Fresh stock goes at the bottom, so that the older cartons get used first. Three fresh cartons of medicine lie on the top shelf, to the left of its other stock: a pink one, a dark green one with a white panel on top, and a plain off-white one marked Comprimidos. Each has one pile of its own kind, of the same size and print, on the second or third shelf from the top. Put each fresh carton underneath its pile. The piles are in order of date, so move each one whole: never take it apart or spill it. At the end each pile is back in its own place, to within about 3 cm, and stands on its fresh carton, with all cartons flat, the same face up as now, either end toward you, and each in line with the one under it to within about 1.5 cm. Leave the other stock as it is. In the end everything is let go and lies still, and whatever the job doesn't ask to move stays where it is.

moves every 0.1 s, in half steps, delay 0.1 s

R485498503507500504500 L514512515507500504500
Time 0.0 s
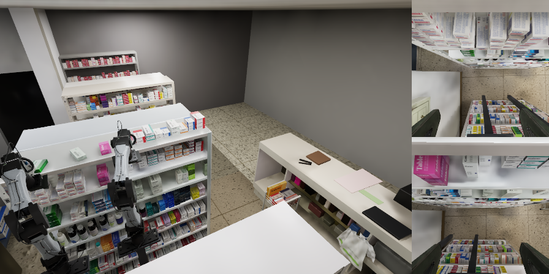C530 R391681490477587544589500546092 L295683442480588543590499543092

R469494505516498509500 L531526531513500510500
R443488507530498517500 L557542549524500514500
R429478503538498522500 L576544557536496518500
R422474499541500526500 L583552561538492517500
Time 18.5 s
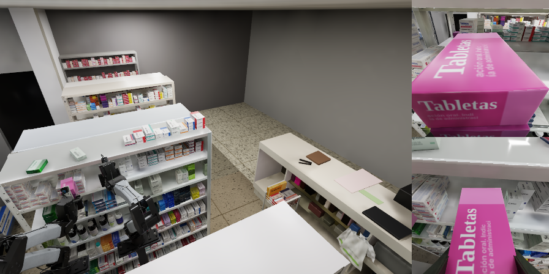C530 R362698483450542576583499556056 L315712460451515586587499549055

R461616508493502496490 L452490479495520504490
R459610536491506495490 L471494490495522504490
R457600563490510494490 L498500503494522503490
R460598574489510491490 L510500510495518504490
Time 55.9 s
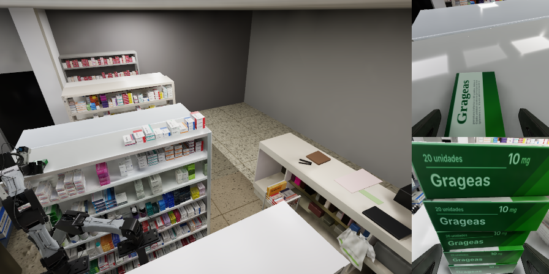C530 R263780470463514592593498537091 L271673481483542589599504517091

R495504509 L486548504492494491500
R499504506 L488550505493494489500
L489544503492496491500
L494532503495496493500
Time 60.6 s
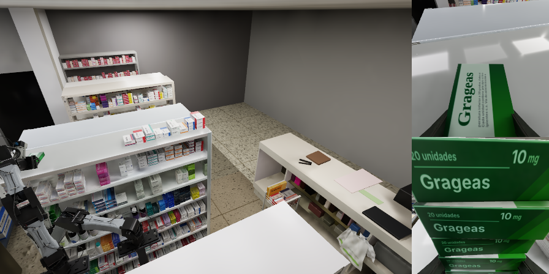C530 R262776472462515591592498538063 L269667481483546587598500520063

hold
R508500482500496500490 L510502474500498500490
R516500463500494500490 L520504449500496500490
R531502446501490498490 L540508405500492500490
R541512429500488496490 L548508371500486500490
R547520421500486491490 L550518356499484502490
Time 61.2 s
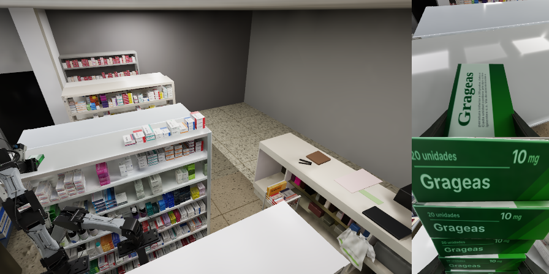C530 R264773468460513591592501540063 L273667473481545587598500522063

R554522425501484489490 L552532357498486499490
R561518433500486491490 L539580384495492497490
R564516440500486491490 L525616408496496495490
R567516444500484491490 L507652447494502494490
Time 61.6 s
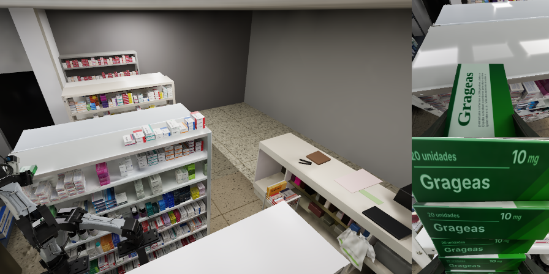C530 R271772457453513587588501547063 L281670451471543586595502531063

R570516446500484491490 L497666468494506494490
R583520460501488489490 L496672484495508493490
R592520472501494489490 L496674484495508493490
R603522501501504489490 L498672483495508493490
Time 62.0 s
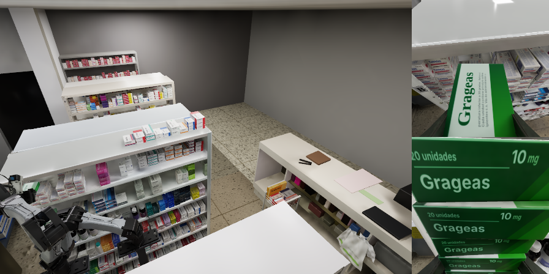C530 R282771449448513585585502552063 L278693446472543586595503530063

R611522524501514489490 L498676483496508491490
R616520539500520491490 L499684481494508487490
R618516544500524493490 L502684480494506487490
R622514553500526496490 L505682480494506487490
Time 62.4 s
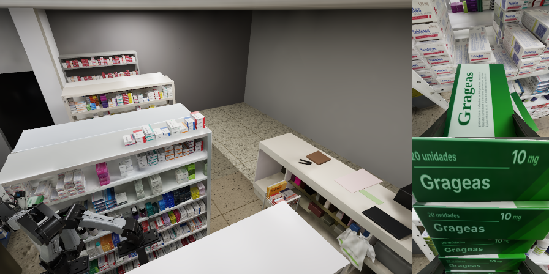C530 R297771451453514587588499548063 L274718445473542587596505527063

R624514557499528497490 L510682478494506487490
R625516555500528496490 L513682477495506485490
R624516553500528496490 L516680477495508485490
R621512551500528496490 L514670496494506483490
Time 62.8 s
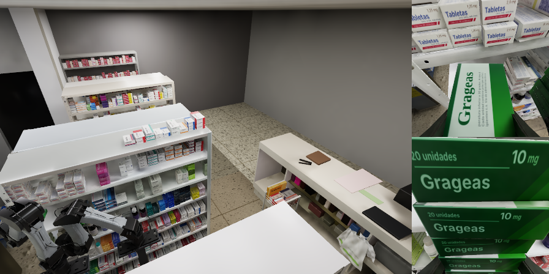C530 R313771460466515593594500535063 L270743444475542587597506525063

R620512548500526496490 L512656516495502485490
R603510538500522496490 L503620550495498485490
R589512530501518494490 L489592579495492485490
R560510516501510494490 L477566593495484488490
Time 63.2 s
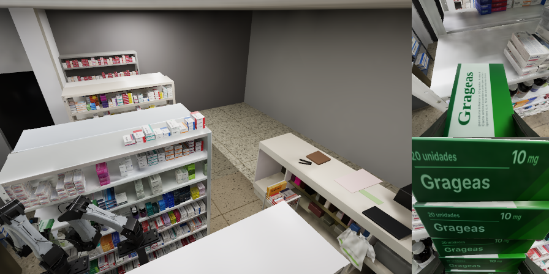C530 R327771468478515596597500522063 L269766450479543588598505521063

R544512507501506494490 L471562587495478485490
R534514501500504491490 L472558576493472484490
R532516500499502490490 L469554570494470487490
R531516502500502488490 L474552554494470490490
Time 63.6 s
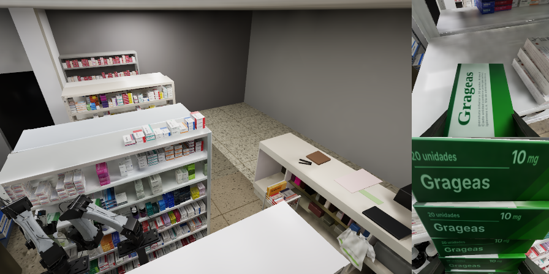C530 R330771469480514597598503520063 L265772468476542587597504525063

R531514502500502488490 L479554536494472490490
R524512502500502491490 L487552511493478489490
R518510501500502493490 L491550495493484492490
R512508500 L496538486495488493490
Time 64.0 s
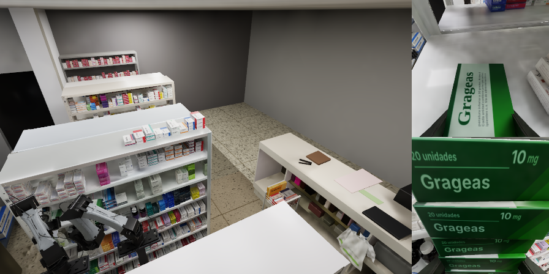C530 R333772469481515597598500519063 L261777477469543585594502533063

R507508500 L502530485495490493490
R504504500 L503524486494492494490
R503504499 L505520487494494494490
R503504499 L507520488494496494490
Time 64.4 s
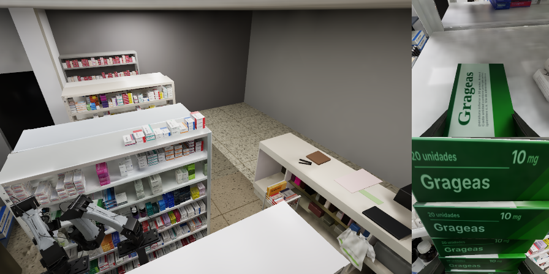C530 R334772469482515597598499519063 L260779476468543584594502535063

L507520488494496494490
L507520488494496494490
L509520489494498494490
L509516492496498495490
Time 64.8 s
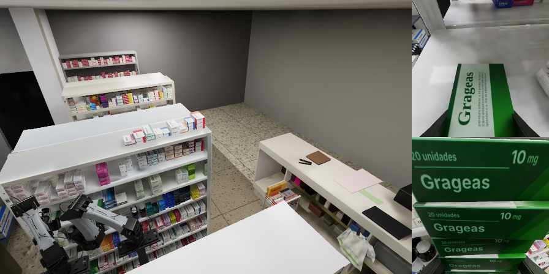C530 R334772469482515597598498518063 L260780476466544583593502537063

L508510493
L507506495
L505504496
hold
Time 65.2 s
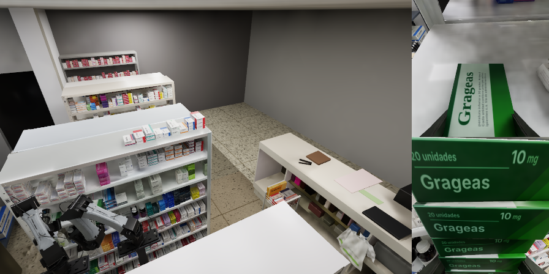C530 R334772469482515597598498518063 L261782475467546582593501537063

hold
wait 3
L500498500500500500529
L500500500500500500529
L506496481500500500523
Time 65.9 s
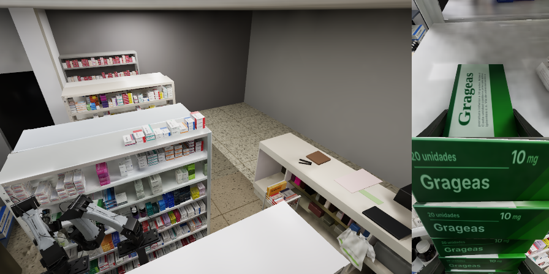C530 R334772469482515597598498518063 L261782475467546582593500537079

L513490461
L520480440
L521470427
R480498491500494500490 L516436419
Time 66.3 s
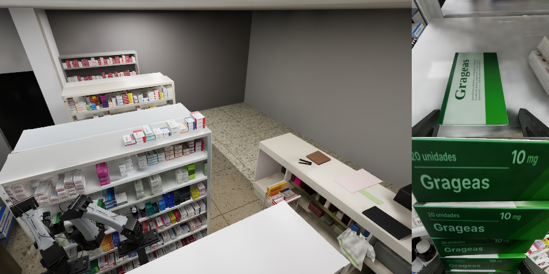C530 R334772469482515597598498518063 L266782468467548582593499537090

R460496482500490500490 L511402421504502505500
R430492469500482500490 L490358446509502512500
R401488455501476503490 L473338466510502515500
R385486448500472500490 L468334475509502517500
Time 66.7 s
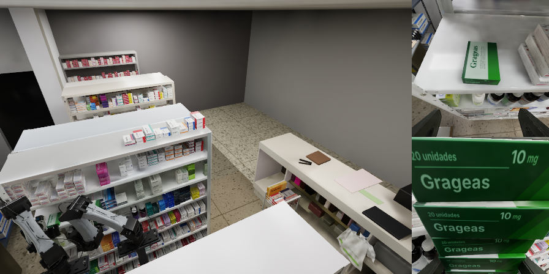C530 R329772467479514597598498522063 L269771454467552579591495541090

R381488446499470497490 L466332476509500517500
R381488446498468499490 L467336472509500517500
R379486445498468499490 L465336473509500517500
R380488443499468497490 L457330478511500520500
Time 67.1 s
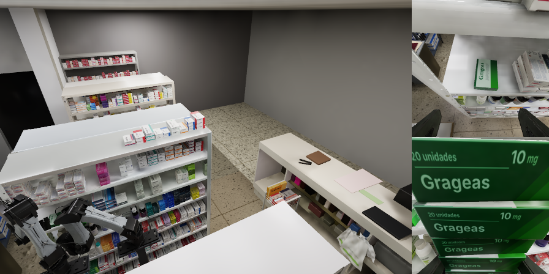C530 R313770459467514593594499533063 L267751448466553578590493543090

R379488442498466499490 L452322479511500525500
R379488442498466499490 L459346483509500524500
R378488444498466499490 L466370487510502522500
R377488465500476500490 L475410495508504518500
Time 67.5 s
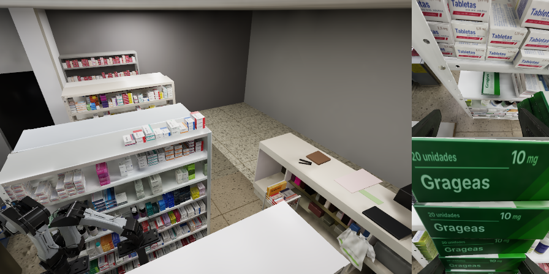C530 R297768452455515588589498545063 L262732444463551578589495546090

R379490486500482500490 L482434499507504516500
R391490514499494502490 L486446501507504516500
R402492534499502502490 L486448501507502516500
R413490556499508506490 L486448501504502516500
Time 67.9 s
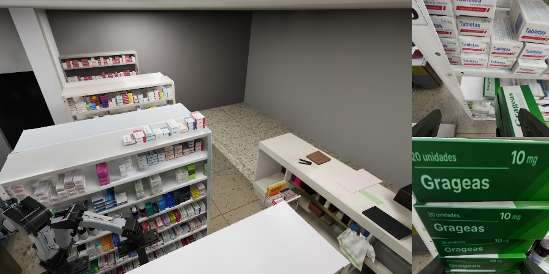C530 R280769450451516586587496550063 L261728444463550578589495545090

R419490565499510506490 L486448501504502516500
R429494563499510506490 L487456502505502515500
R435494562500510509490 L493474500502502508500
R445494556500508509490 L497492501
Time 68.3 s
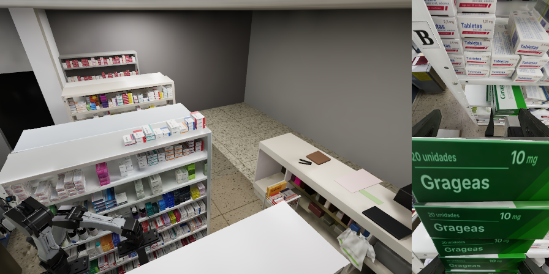C530 R270770461459516590590495542063 L260723444461546579589499545090

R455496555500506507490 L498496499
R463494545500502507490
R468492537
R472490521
